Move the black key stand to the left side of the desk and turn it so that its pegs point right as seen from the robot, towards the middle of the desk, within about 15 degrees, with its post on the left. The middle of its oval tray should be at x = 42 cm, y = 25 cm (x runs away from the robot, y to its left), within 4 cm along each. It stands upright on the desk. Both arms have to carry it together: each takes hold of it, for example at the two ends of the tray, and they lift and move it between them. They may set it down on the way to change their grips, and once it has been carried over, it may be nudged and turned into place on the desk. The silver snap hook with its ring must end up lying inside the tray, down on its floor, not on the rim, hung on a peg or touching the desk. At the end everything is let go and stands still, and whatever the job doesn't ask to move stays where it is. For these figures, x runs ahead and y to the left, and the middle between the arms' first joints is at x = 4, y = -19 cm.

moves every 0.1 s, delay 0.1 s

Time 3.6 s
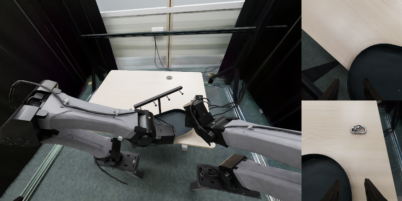C549 R547626328517569571598494483041 L474627308475586545587499550041

R501497504505504501500 L490501500501499505500
R502496504505504501500 L490499500501500505500
R502495504504503501500 L488499500501500506500
R502496503504503501500 L488498500501500506500
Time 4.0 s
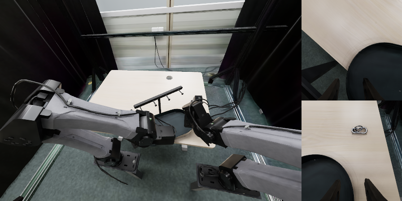C549 R547626328517568572598495482041 L475627308476586545587498550041

R502496502503503501500 L487498500501500506500
R502497502503503501500 L488498500501500506500
R501497502502502501500 L488498500501500506500
R500498501 L490497500501500505500
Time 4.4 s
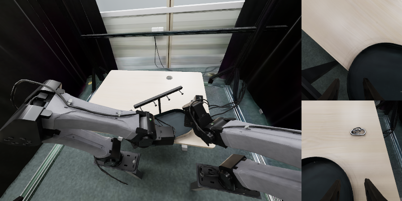C549 R547625329518566573598496479041 L474627307474586545587500550041

L492497501501500504500
L495497501501499503500
L497498501
L499499501
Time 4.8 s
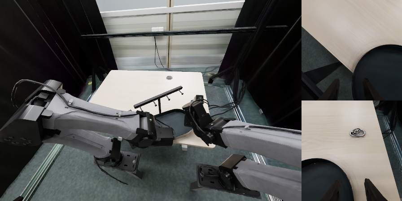C549 R547625329518566573598496479041 L472627307471584545587504550041

L501499502
L502499501
L502499501
L502499501
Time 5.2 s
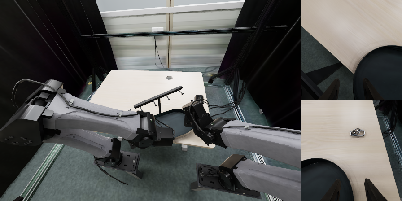C549 R547625329518566573598496479041 L471627307470584545587504549041

hold
L502499500
L502500500
L502500500
hold
R500506500 L502506500
R500513501 L503512500
R500518501 L503518502
R500521501 L504523505
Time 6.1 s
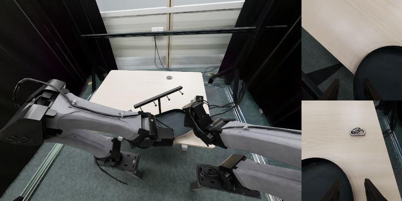C549 R548628328519566572598496479041 L471628308468583545587506549041

R499517503 L505523504501500496500
R498514504 L507522504501500495500
R497511505502499501493 L508519502500501495492
R498508505502499501493 L507516502500501496492
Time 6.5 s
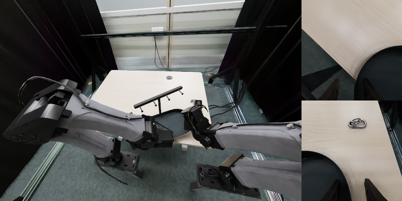C549 R548634328519567572598495479038 L471634308468583546586505550038

R498504504502499501493 L506512502500501496492
R498502503 L505509501500501497500
R499502502 L503507501
R500503501 L502506501
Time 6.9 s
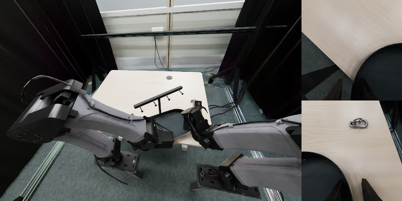C549 R547634329518565574598497479031 L472635308469583546586504550030

R500504500 L502505501
R500505500 L502505501
R501504500499499499469 L502504501500501498470
R500502500499499499469 L502503501500501499470
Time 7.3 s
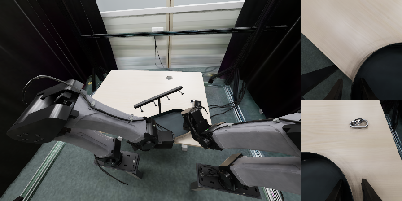C549 R547635329517566574598498479013 L473636309472584547586501550012

R502501499499500498488 L499501500499501501488
R502501499499500498488 L497501500499498500493
R502501499499500499488 L497501500500497500493
R502501499 L497501500500497499493
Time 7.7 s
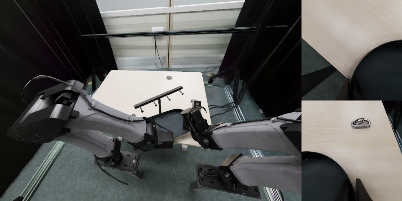C549 R546635329517565574598498480013 L473636309472584547588503547007

R501496499 L497496500500497499493
R501491499 L497491500500497499493
R501482499 L497482500500497499493
R501474499 L497473500500497500493
R499469500 L495465500501496501493
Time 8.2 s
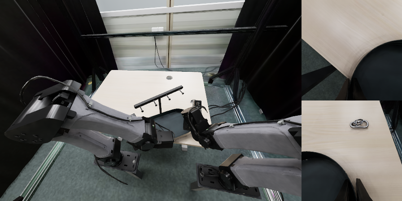C549 R547631328518565573598496479013 L474634309474585547589502546007

R498468501 L494462500501496502493
R497476501 L493470500501496502493
R497485501 L494478500501496502493
R498491500 L494485500501496501493
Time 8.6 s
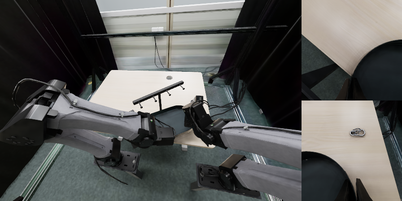C549 R547625329518565573598496480013 L474629308474585546589502546007

R498492500 L494487500501496501493
R498492500 L494487501501496501493
R498492500 L494487501501496501493
R498494501 L494488501501496501493
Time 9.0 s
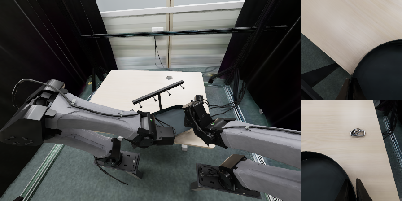C549 R547624329518566573598496480013 L474627308474585546589502546007

R499497500 L495492501501496501493
R500499500 L496495501501496501493
L497497501502497500493
L497499501502496499493
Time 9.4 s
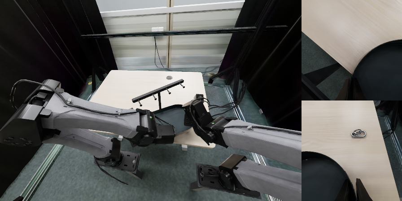C549 R547624329517566573598497480013 L473625308472584546589504546007

L497500500502496499493
L498500500502496499493
L497500500502496499493
L498500500502496499493
L498500500502496499493
L498500500502496499493
L498500500502496499493
L498500500502496499493
L498500501502496499493
R490498511501498499490 L488499507502494499493
R479497521501497499490 L479498513502493499493
R469496531501496499490 L470497519501492499493
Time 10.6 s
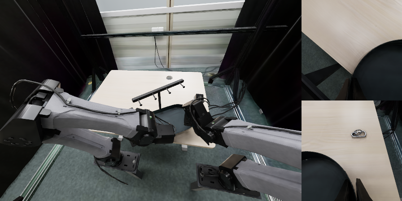C549 R545623331516566573598498481013 L472625310471584545588504548007

R477498524500497499490 L475499515501494499493
R479501521500498499490 L477500516501496499493
R479504521499499499490 L477502517500498500493
R472505526498498499490 L471502520499498501493
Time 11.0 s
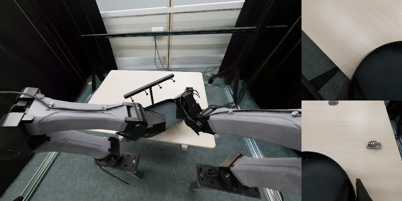C549 R535621340512565575599497487013 L463623314469584543583502556008

R481506519 L479503517
R482505519499499499490 L481503518500502501492
R481506521499499499490 L480504521501503501492
R473505527499498499490 L474503524501502501492
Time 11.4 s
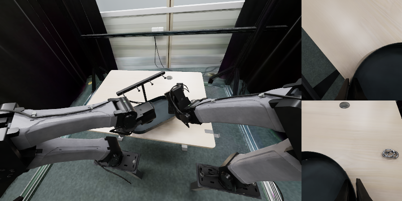C549 R524620349508565576600497492013 L454622319466585540578502562009

R481505521 L481503520501503502492
R482506520499499499490 L482503521501504503492
R482506522499500499490 L482503524501505502492
R474505528499498499490 L476502527502504502492
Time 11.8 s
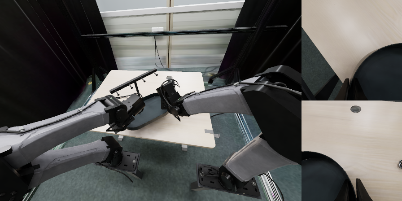C549 R517620355505566575600497496013 L448622323465586537575502566009

R481504522 L481501523502505503492
R483503522500500500490 L482500526503507503491
R481504525500500500490 L480500530504507504491
R473503531500499500490 L474499534505506504491
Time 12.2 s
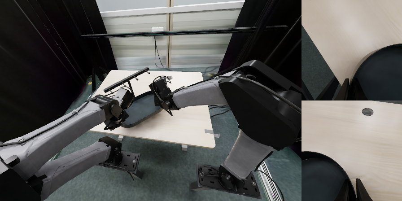C549 R508621362501566575600496502013 L441623325465588533571502570009

R481503526 L480498531505507505491
R482502526501502501490 L480496535506508506491
R481503528501502501490 L478496538507508506491
R472501535502501502490 L471495542507507507491
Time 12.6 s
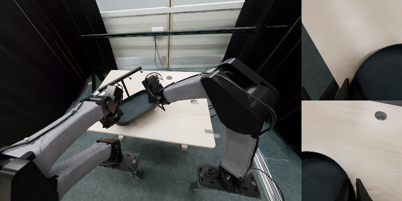C549 R499622368498568573600494508013 L435624328465589529567502575009

R479499529503502503490 L476492540508509508491
R479498530504503503490 L474490542509510508491
R476496533504503504490 L471487545510509509491
R468494539505502505490 L464486548511508510491
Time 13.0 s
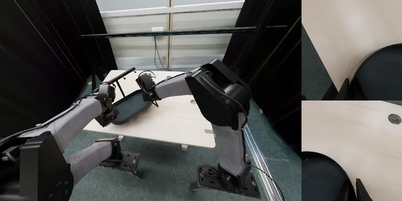C549 R489624375495570571599492515013 L427627330465591524562503579009

R477494533505503506490 L471484546511510510491
R477493533505504506490 L469483547511510511491
R472492535505503507490 L465482547511510511491
R463492541506502508490 L458482550511508512491
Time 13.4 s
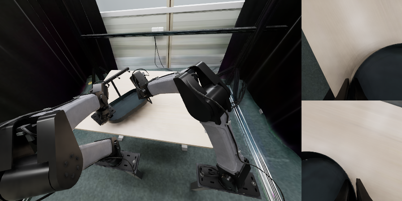C549 R482625381493571571598490519013 L422629333466591521559503581009

R473493534506504508490 L465482546511510513491
R474495532505504508490 L465484546510511513491
R471496534505504508490 L463486546510510512491
R466497536505504509490 L459486548510510513491
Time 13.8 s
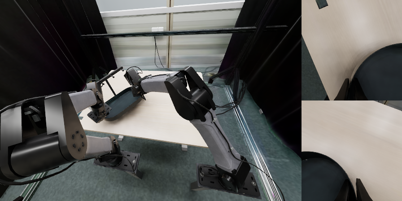C549 R472626387490571570597490524013 L415630337465592519555503584009

R466501536505504509490 L458489549511510514491
R467504535505504509490 L458492548510510514491
R470506533505505509490 L460494547510511514492
R475508529505506509490 L462495546510512514492
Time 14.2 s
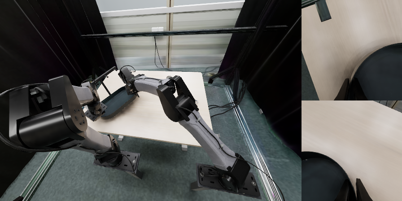C549 R460629395485570569595490530013 L407634341464592517549503587009

R486505522504508509490 L471492542510513514492
R496504516504509509490 L478490538509515513492
R502506510502510508490 L483491533508515512492
R504508509502510508490 L485493532507515512492
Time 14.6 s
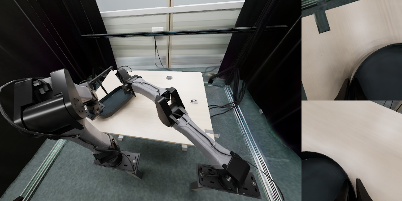C549 R456631398483569570594491532013 L403635344462590519548502588009

R504507509502510507490 L486495532507515512492
R504509509502510507490 L486496531507515511492
R505509508502509507490 L487497530507514510492
R505511508502509507490 L488499529507514510492
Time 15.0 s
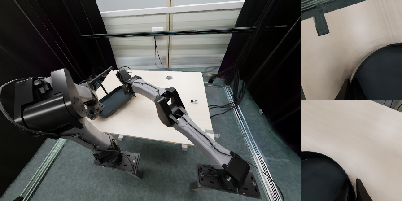C549 R455632399483568571595492531013 L402636345460590519549503587009

R505510508502509506490 L489500528507514510492
R505507507501508505490 L491501526507513509492
R506507507501508504490 L492501525507513508492
R506508506501508504490 L492502525506513508492
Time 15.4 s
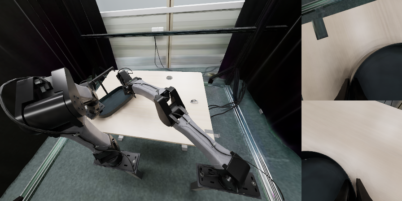C549 R455633399483567572595493530013 L401636346459589520550503587009

R506508506501508504532 L492502525506513508492
R506508506501508504532 L492502524506513508492
R505509505500507504524 L492501523506513508492
R504512502498505504500 L493499523506513508495
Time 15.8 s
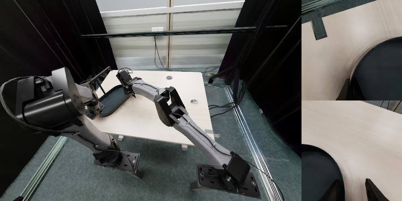C549 R456632400484566574596494526044 L401636346459589520549503587006

R503512502498504503500 L493499523506514508495
R503512502498502502500 L493499523506514508495
R503501497 L493499524506514508495
R504492493 L493499524506514508495
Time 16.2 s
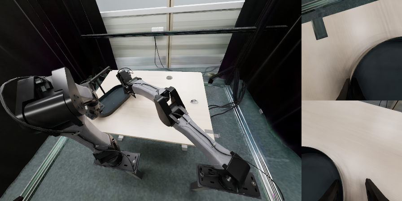C549 R456632400485565574597497523044 L401636346459589520548503587006

R504490492 L493499524506514508495
R505483490 L493499524506515508495
R504478489499499497500 L493499524506514508495
R504474488499498497500 L493499524506514508495
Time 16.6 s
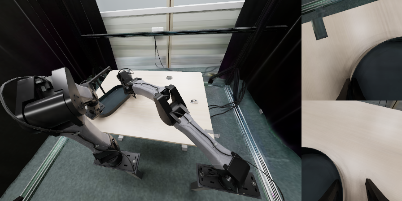C549 R457632399485565574598498521044 L401636346459589520549503587006

R503472489499498497500 L493499524506514508495
R502472490 L493500523506514508495
R501472491 L493499524506514508495
R500471490 L493499524506514508495
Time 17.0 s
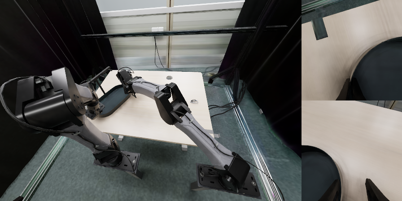C549 R458630398486566574598497521044 L401636346459589520548503587006

R500469490 L493499524506514508495
R500467490 L493499524506514508495
R500468492 L493499524506514508495
R500469494 L493499524506515508495
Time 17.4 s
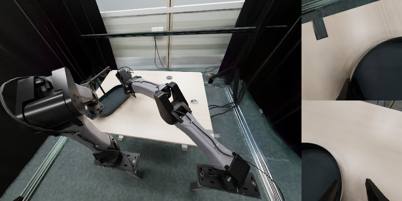C549 R458629396487567573598496522044 L401636346459589520548503588006

R500470495 L493499524506515508495
R500470496 L493499524506515508495
R500470496 L493499524506515508495
R500470496 L493499524506515508495
R499471497 L493499524506514508495
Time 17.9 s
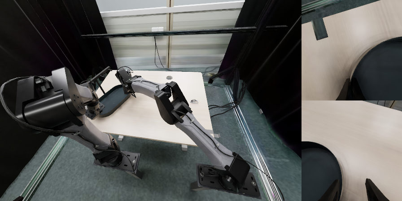C549 R459626395487568572598496522044 L401636346459589520548503588006

R498478499503499501500 L494499524506514508495
R496491500 L494499524505515508495
R496505499 L495499524505516508495
R496511499 L495499524505516508495
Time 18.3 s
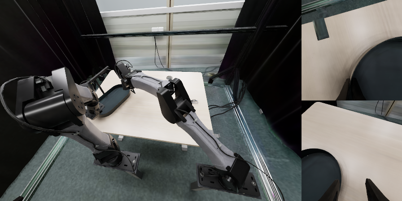C549 R459619396486566574598496521044 L401636346458589520547502588006

R496511500 L495499524505516508495
R497510500 L495499524505516508495
R497510501 L495499524505516508495
R498510501 L495499524505516508495
R498509501 L495499524505516508495
R498509501 L495499524505516508495
R498509501 L495499524505516508495
R498509500 L495499524505516508495
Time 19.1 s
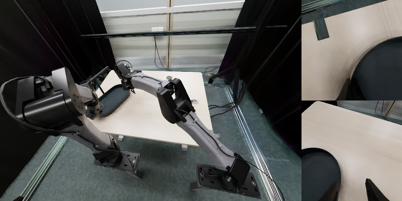C549 R459620396486566574598496522044 L401636346458589520547502588006

R498506500 L495499524505516508495
R498502500 L495499524505516508495
L495499524505516508495
L495499524505516508495
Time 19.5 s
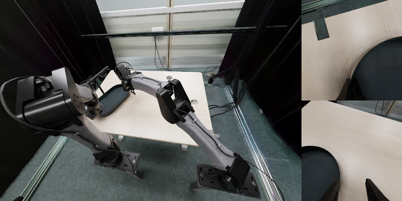C549 R459622396487566574598495522044 L401636346458589520547502588006

R499498500 L495499524505516508495
R499497500 L495499524505516508495
R499498500 L495499524505516508495
R499498500 L495499524505516508495
R499498500 L495499524505517508495
R499498500 L495499524505517508495
R500498500 L495499524505517508495
R500500500 L500500500500500500495
hold
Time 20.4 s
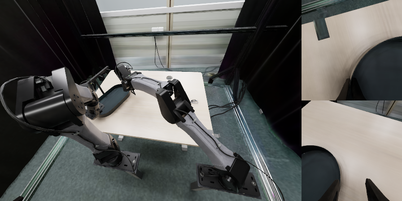C549 R458622396486566574597496522044 L400636345457589518542501591006

L500500502
L501500508499510501495
L502500511499515501495
L503499513500515506495
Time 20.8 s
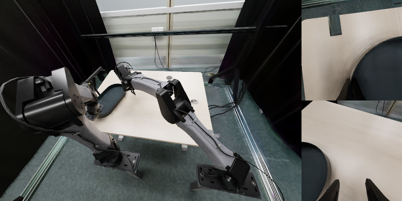C549 R458622396486566574597496522044 L400636343456589514533501594006

L502499514502515510495
R501501496 L503499515502516510495
R502499494 L502500514501517509495
R503496492 L502501515499518508495
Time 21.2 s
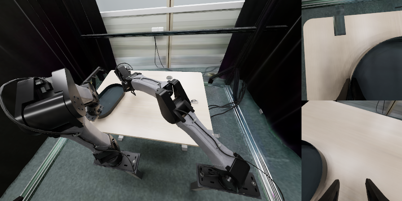C549 R459626395487568573597495522044 L400636342453587514530500595006

R502485492 L502501515499519507495
R498470496504500504500 L502501515499519507495
R494457501506500506500 L502501515499519507495
R492453503507500506500 L502501515499519507495
